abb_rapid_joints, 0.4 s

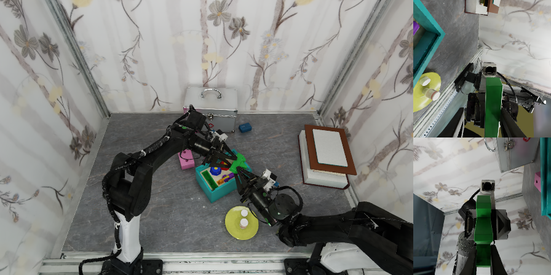R joints 54 78 15 72 20 106, 260 -52 220, 84 54 11, -9 33 -94, 17. L joints -28 113 90 -39 70 -41, 306 -30 212, -31 -89 -32, 8 -36 93, 42. Camera -127 59 881, 63 -1 -78, -1 -100 0
T_ROB_R: MoveAbsJ [53.9,77.8,15.0,71.8,20.3,106.3], vmax, fine, tool0;
T_ROB_R: g_MoveTo 16.8;
T_ROB_L: MoveAbsJ [-27.8,112.7,89.8,-39.3,70.4,-40.8], vmax, fine, tool0;
T_ROB_L: g_MoveTo 42.0;

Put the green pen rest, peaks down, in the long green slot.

T_ROB_R: MoveAbsJ [53.5,77.3,14.2,70.5,23.6,106.5], vmax, fine, tool0;
T_ROB_R: g_MoveTo 0.0;
T_ROB_L: MoveAbsJ [-25.5,112.5,92.2,-43.9,72.2,-37.1], vmax, fine, tool0;
T_ROB_L: g_MoveTo 41.8;
